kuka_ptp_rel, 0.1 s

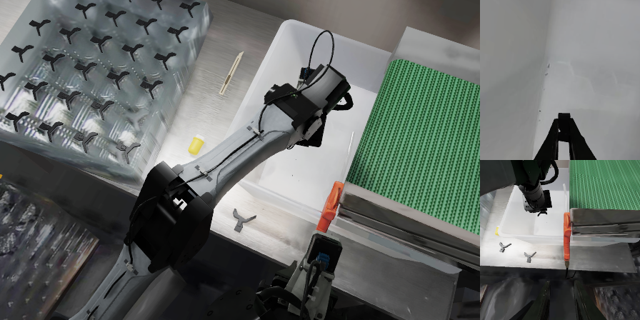R joints 57 69 68 -57 39 45, 241 -54 248, 76 0 -65, 1 -100 1, 29. L joints -23 148 136 -57 -11 -30, 550 37 47, 40 5 -91, 17 -99 2, 13. Camera 151 0 781, 36 15 -92, 38 -93 0

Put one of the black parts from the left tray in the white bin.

R: GRIP(30.2)
L: PTP_REL {A1 -0.01, A2 0.02, A3 -0.56, A4 0.72, A5 0.01, A6 -0.01}
L: GRIP(6.9)
